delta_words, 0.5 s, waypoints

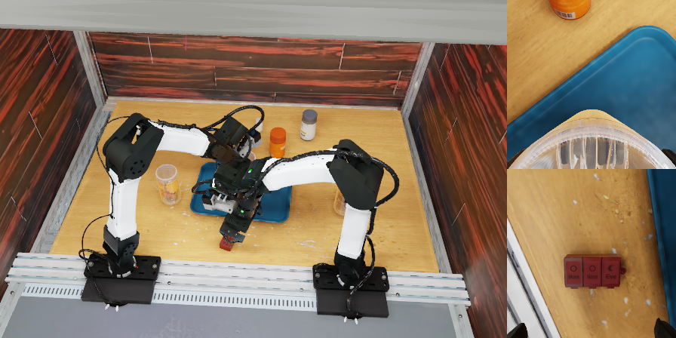R -42 1007 715, -23 97 9, 35 0 94, 91. L -19 1015 945, 41 83 39, 70 -1 -72, 91. Camera 1093, 0 73 68, 100 -1 0

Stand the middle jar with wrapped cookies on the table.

R right 0 open 1 L right 3 down 3 away 4 tipaway 1 close 9
